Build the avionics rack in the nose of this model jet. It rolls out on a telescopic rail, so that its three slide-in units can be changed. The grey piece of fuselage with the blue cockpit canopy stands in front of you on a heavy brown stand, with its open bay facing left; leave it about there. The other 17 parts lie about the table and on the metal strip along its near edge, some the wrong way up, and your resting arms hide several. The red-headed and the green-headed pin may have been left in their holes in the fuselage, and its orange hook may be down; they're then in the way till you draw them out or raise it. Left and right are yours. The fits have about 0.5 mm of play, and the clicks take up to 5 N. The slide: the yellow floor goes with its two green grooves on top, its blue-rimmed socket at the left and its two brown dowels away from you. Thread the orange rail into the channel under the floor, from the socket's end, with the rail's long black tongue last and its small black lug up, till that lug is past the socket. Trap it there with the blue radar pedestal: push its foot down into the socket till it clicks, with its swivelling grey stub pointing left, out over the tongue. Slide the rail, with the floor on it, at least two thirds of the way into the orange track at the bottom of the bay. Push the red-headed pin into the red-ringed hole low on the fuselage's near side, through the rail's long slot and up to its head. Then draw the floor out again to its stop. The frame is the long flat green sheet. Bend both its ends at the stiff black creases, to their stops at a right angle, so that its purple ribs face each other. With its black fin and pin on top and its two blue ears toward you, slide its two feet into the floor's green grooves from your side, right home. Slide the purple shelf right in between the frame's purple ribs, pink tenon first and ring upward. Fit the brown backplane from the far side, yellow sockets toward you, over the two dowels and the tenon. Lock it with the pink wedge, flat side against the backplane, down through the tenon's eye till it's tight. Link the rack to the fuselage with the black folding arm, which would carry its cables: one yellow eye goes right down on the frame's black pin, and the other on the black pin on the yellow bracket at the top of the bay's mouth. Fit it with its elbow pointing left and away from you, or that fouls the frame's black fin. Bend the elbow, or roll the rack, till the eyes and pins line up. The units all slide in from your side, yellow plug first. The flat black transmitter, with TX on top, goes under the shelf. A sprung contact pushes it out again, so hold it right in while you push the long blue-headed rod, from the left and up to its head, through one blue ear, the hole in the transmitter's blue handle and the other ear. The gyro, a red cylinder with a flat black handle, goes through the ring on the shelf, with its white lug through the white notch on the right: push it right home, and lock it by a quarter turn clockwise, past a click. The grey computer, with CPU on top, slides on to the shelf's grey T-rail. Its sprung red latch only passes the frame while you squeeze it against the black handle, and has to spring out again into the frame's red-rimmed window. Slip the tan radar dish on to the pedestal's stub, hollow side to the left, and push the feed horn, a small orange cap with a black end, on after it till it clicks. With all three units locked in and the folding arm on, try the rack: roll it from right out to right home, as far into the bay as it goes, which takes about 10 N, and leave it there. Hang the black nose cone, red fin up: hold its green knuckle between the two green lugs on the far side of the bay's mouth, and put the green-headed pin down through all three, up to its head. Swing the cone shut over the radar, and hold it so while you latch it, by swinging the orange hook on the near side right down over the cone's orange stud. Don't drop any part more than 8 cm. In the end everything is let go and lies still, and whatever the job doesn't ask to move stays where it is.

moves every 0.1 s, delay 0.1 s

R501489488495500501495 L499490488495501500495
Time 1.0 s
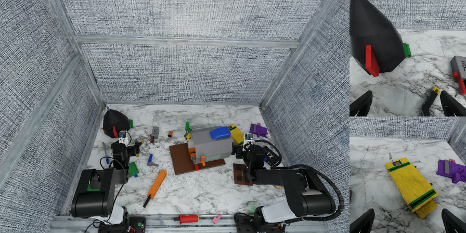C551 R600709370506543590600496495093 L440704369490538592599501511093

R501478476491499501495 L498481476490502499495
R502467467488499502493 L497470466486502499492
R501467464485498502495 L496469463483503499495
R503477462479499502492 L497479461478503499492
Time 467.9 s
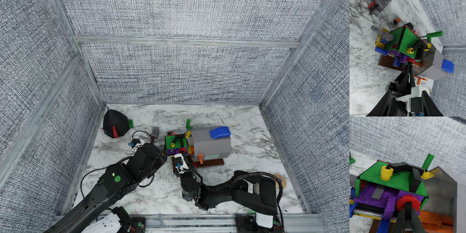C551 R515689344488503599595470513010 L492662326538566565561429536042

R501503504495500523500
R501503504496499519500
R501503504496499517500
R501503504496499515500
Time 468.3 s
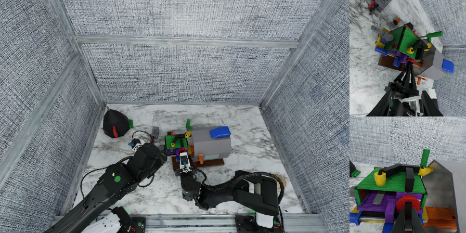C551 R516689344488503599599492512010 L492662326538566565561429536042

R500503504497499511500
R500503504497498507500
R500503504498498503500
R500503503498498502500
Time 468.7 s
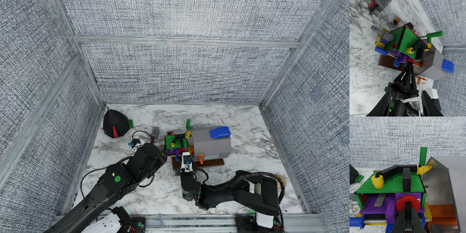C551 R516689344488503599599502512010 L492662326538566565561429536042

R500503504
R500503504
R500503503
R500503504
R500503504
R500503504
R500502502499499500500
R500501500500500500500
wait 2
R499501501500500500517
R499501500500500500517
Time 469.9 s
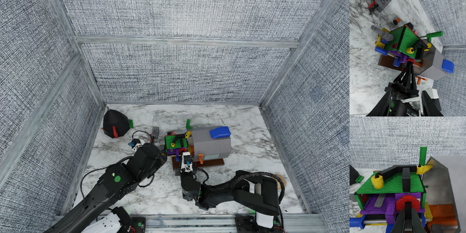C551 R516689344488503599599503512013 L492662326538566565561429536042

R499500500500499500511
R498499498
R499499498
R499498498
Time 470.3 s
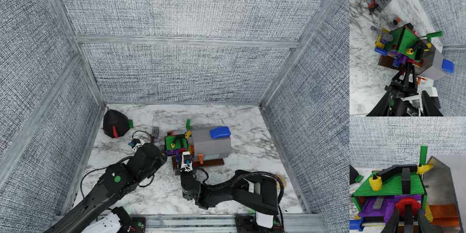C551 R515689345488503599599503512026 L492662326538566565561429536042

R500498490
R501499483
R504499481
R506498484
R508496487
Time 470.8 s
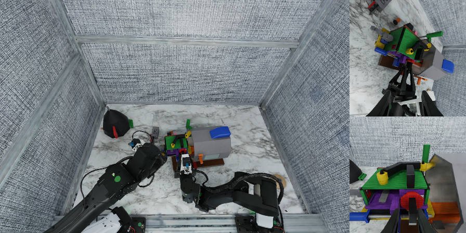C551 R514691341486504599599501514026 L492662326538566565561429536042

R509494489500503502500
R509494488500503502500
R508495487500503502500
R509497488
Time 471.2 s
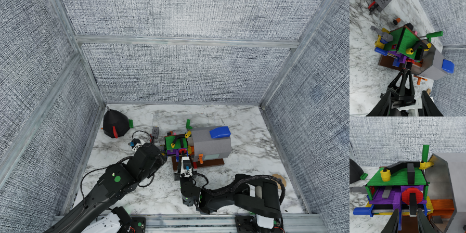C551 R514689338486503599599503514026 L492662326538566565561429536042

R509498488
R509498490
R509498493
R509498495
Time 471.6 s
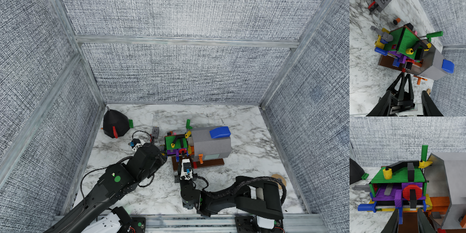C551 R515689336487503599599504513026 L492662326538566565561429536042

R509499496
R508499496
R507499496
R506498497
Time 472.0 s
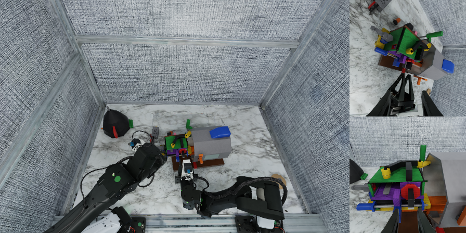C551 R516689336488503599599503512026 L492662326538566565561429536042

R504499498
R502501499
hold
hold
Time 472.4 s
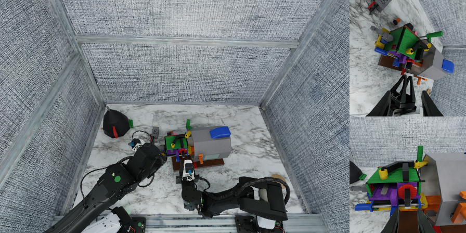C551 R517688335489503599599504511026 L492662326538566565561429536042

hold
hold
L492516521499509511500
L483532542497517522500
L476544559495524530500
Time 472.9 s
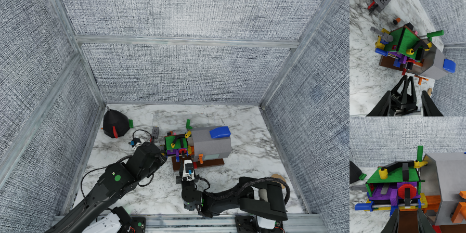C551 R517688335489503599599503511026 L490663329537568564564432536042

L482549560494532533500
L487547557495536530500
L487542555497536528500
L487544556497532525505
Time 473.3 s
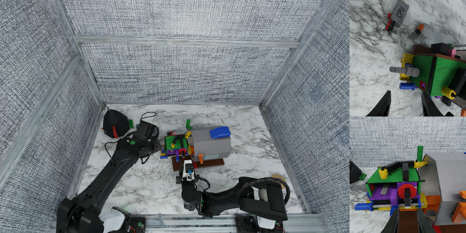C551 R517688335489503599599503511026 L481682349523586545589462526042

L487551555495529524505
L485557552493525521500
L484558551492521521500
L484549543493517518500
